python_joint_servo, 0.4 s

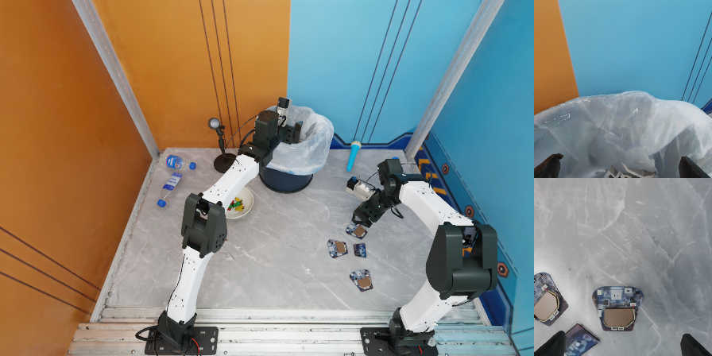R joints 1 99 74 -52 -14 -43, 364 -260 98, 23 24 -94, 71 -70 0, 84. L joints -27 134 128 -3 0 0, 618 -12 292, 88 -45 -16, -46 -89 0, 86. Camera -123 51 882, 63 1 -77, 1 -100 -1
right.servo_j([0.010, 1.720, 1.298, -0.903, -0.237, -0.747])
right.gripper.move(0.084)
left.servo_j([-0.479, 2.346, 2.235, -0.053, -0.003, 0.003])
left.gripper.move(0.086)

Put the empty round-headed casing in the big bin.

right.gripper.move(0.083)
left.servo_j([-0.478, 1.819, 1.803, -0.393, -0.011, 0.001])
left.gripper.move(0.087)
